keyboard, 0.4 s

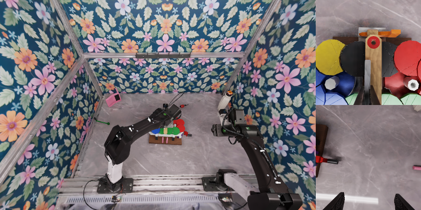R 362 688 376, -4 86 51, 100 1 5, 65. L 46 741 460, 2 87 50, 100 1 -5, 7. Camera 883, 0 77 64, 100 0 0

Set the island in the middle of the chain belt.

R> x1 L> f6 x7
